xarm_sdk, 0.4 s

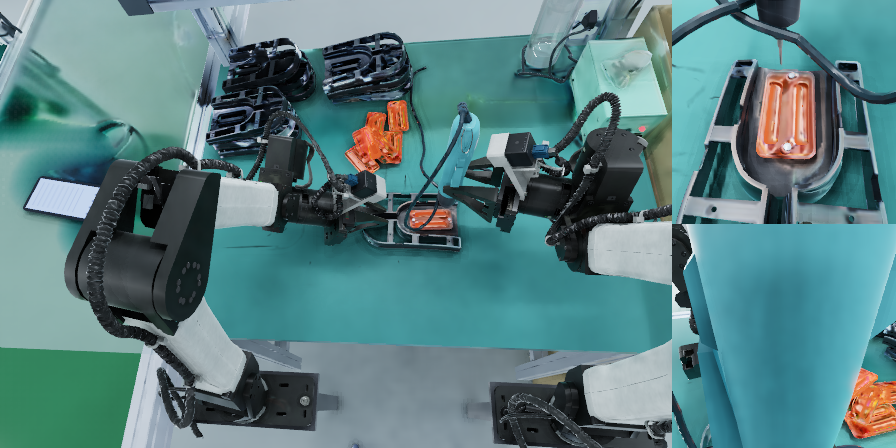R 301 -75 143, 28 96 -9, 96 -28 1, 32. L 292 36 35, 8 -87 -49, -100 -9 0, 17. Camera 0 0 702, 38 15 -91, 5 -99 -14
right.set_servo_cartesian([300.6, -75.3, 143.0, 173.0, -84.8, 80.6])
right.set_gripper_position(286)
left.set_servo_cartesian([291.9, 35.6, 34.9, -179.4, -60.7, -85.4])
left.set_gripper_position(158)

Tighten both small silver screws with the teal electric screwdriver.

right.set_servo_cartesian([296.5, -86.2, 136.9, 173.4, -84.7, 81.6])
right.set_gripper_position(0)
left.set_servo_cartesian([288.9, 37.1, 32.0, -181.3, -60.1, -83.5])
left.set_gripper_position(0)
